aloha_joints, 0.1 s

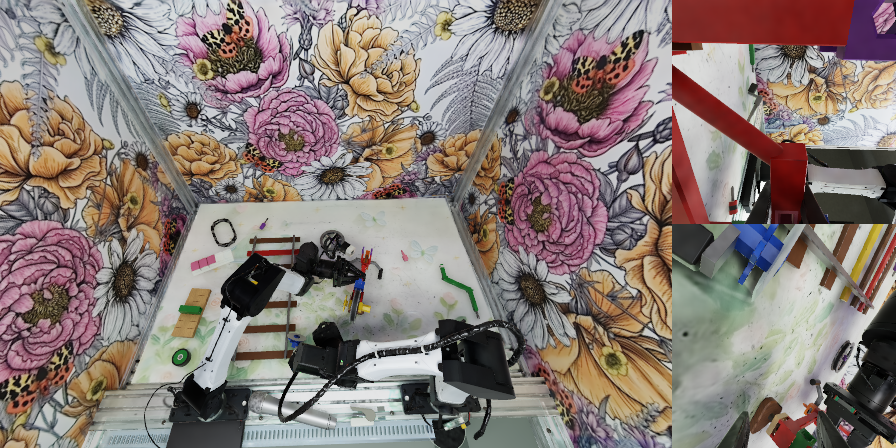R joints 80 92 48 -22 40 -44, 164 -2 78, 69 18 -70, 61 36 70, 43. L joints -35 140 75 66 71 -91, 323 -116 102, -27 -96 0, 0 0 100, 16. Camera -98 -26 885, 63 -1 -77, -3 -100 0
[-0.611, 2.451, 1.303, 1.155, 1.234, -1.586, 0.17, 1.398, 1.612, 0.833, -0.392, 0.694, -0.776, 0.46]

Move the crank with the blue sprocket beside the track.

[-0.612, 2.449, 1.297, 1.136, 1.227, -1.594, 0.00, 1.376, 1.487, 0.889, -0.502, 0.662, -0.789, 0.46]
